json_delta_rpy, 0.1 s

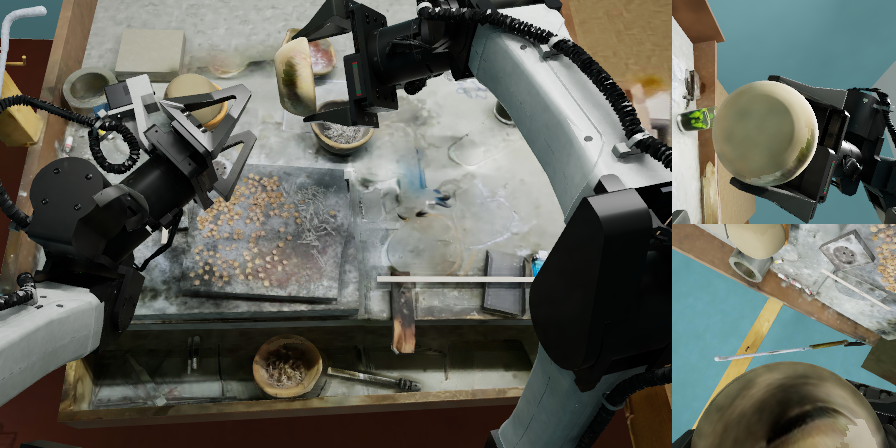R 416 -8 236, 16 83 -54, -86 -15 -49, 85. L 350 63 244, 70 -71 11, -18 -3 98, 93. Camera -3 -1 703, 45 -6 -89, -3 -100 6

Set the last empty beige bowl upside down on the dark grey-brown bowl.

{"right": {"grip": 0.78}, "left": {"grip": 1.00}}
